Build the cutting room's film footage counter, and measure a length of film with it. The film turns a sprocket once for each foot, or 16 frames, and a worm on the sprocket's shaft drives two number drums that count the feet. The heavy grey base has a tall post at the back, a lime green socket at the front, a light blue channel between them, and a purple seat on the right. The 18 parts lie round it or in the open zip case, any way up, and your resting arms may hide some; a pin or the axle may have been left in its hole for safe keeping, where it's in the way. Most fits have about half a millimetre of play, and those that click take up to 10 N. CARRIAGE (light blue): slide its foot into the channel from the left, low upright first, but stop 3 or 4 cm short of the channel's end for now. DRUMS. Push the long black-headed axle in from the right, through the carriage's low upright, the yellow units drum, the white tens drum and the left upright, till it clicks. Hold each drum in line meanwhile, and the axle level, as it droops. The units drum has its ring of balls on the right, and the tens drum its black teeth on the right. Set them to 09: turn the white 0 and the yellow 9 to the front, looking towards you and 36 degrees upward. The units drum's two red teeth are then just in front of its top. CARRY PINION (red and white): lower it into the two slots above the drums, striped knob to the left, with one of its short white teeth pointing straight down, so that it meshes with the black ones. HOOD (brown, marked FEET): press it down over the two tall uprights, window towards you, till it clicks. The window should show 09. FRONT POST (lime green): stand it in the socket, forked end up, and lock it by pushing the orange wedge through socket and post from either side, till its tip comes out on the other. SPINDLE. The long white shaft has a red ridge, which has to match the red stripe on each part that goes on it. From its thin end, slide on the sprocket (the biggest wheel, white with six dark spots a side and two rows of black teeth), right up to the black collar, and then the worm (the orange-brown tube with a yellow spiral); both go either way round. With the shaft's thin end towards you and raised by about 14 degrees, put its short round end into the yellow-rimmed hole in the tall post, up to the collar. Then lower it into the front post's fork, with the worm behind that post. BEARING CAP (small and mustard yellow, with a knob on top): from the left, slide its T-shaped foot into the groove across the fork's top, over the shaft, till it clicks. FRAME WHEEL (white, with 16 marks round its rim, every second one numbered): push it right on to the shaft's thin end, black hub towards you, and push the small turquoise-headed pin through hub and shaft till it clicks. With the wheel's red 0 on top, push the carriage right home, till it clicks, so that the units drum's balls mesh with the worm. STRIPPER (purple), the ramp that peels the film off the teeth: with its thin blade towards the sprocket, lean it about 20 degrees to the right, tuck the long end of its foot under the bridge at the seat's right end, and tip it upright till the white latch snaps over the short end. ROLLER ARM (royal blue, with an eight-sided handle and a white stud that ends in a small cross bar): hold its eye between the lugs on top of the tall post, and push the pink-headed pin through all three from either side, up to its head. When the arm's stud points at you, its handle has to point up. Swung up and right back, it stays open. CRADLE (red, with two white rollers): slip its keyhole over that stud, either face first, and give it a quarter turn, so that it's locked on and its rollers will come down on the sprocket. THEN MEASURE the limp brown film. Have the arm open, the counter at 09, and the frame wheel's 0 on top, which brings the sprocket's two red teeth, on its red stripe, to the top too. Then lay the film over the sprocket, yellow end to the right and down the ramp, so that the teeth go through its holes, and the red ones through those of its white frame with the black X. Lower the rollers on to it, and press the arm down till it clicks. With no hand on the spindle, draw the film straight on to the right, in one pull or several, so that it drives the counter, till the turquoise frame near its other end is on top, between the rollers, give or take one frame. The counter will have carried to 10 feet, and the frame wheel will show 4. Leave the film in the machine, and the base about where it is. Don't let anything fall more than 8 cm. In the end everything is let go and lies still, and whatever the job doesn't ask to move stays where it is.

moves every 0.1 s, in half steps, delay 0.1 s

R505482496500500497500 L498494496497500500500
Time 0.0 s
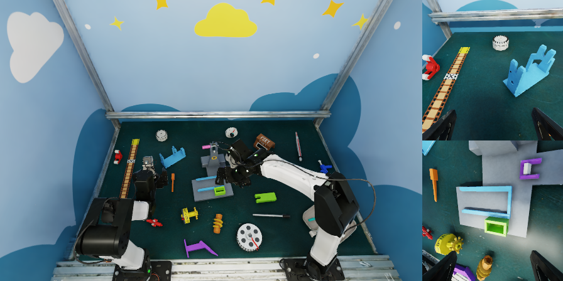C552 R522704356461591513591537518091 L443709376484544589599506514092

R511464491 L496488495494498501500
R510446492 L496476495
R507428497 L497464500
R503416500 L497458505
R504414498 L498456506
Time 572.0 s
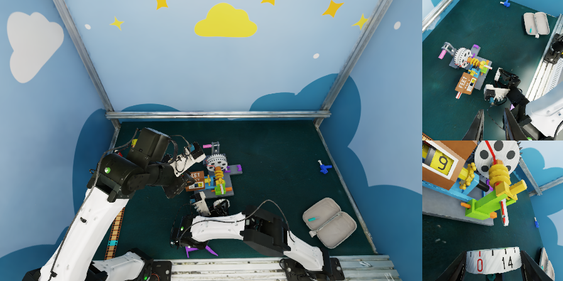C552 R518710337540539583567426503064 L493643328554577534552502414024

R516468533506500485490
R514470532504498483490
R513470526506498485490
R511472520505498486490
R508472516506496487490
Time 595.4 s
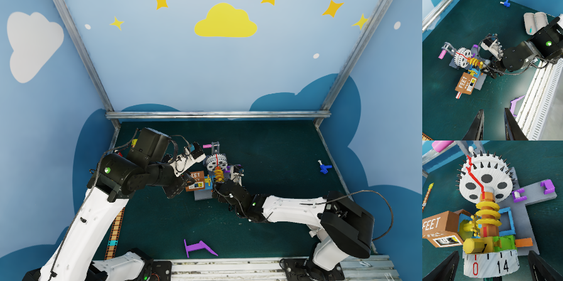C552 R519705355470561574592539506085 L493643328554577534552502414024

R509492477
R511490478
R514480480
R517476483
R515472479
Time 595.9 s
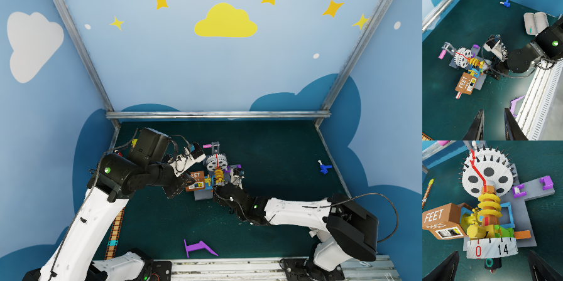C552 R520704350469562573592538507085 L493643328554577534552502414024

R513470478500502503500
R510480485
R509490494
R510498500
R507500500
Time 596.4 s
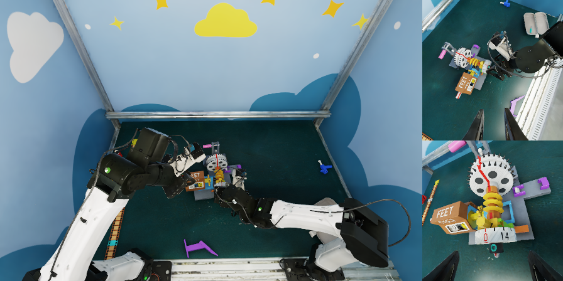C552 R520700348468561572592539508085 L493643328554577534552502414024

R506498502
R506498502
R504498501
R504496501
R502496501
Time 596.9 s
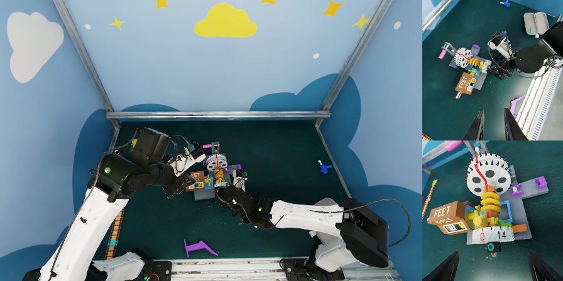C552 R521701348469561573592538506085 L493643328554577534552502414024

R500496500
hold
hold
hold
R504498483499492494460 L509498504507512490500
R510496468496486488460 L520494507514526480500
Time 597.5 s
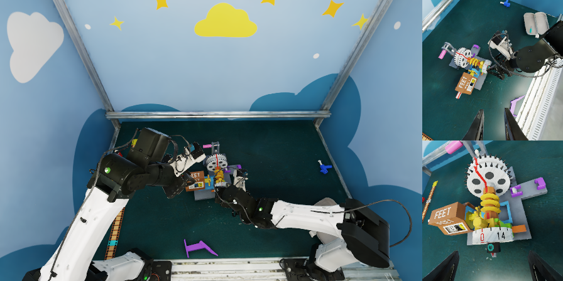C552 R522700347469561573592538506066 L493643328555576534551502414024

R522492459493472478465 L514512515517532475500
R528494461491462471485 L511524520521536471500
R539506462490454466493 L506540523521538471500
R549516461488448462500 L505544528522540469500
R560526464486448461500 L504546530525540468500
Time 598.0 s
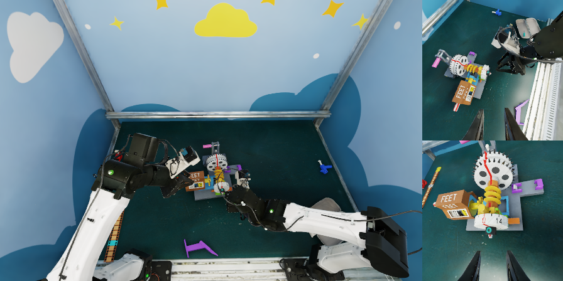C552 R528696341465566566594527523032 L491653333568567529540500408024

R561526465485446462500 L503548531527542468500
R541524470488456472500 L506530519526536474500
R538524470487458474500 L505532521524534473500
R538526470488458475500 L501540520521532473500
R543522474487460476500 L493554520517530473500
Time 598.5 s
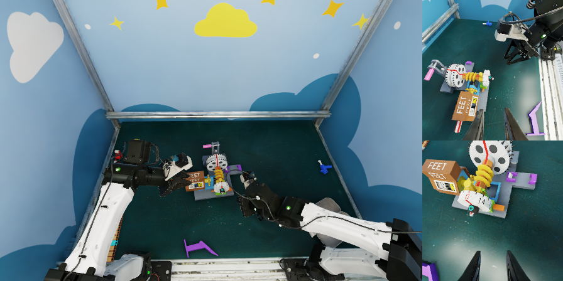C552 R538698337464576554590513542032 L489665339581554523524504403024

R546520473489460478500 L491564520511528474500
R544520472489458478500 L490562518511528471500
R544522472489458478500 L491560516509526470500
R554524472488454475500 L490562518505524469500
R562524471488450472500 L489560519500522468500
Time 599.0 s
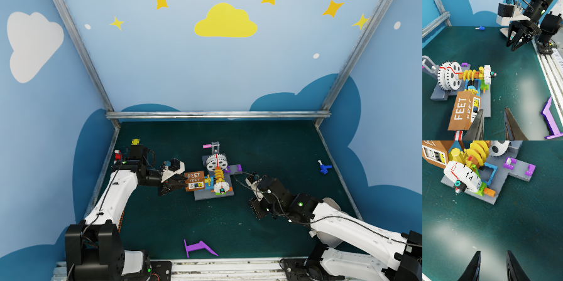C552 R549700335466582545581502558032 L486681345589543512512503401024

R547520472488458479500 L493536510501516474500
R546522469486454478500 L495514507502512477500
R552524468487452476500 L499492504506510477500
R568524472487448474500 L500488507502508480500
R572520470487446474500 L499492504495504482500
